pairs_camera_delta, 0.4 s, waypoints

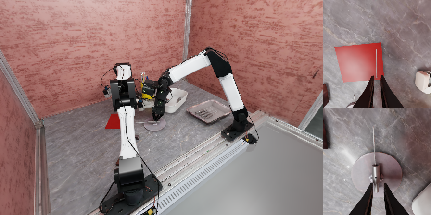R -33 61 851, -21 81 55, 3 -55 83, 25. L -241 -7 905, -27 80 53, 6 -54 84, 17. Camera 561, 0 -84 -55

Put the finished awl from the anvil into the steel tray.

R: position x=+15 y=+17 z=+6 rotation rx=-0.6 ry=+5.4 rz=-9.3 grip=+1 | L: position x=-1 y=+1 z=+0 rotation rx=-0.3 ry=-0.2 rz=+0.2 grip=+1
